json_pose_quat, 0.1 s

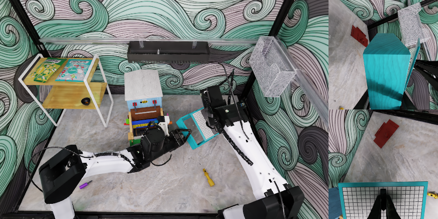R 342 -265 281, 59 -22 -77, -76 -47 -45, 8. L 309 -154 221, 60 -79 -17, -20 -35 92, 39. Camera -124 -68 885, 65 1 -76, 1 -100 0
{"right": {"position": [0.342, -0.265, 0.281], "rotation": [0.071, -0.791, 0.512, -0.328], "gripper": 0.008}, "left": {"position": [0.309, -0.154, 0.221], "rotation": [0.561, 0.758, 0.104, 0.316], "gripper": 0.039}}

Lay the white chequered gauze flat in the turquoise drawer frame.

{"right": {"position": [0.344, -0.260, 0.286], "rotation": [0.090, -0.789, 0.510, -0.331], "gripper": 0.000}, "left": {"gripper": 0.000}}
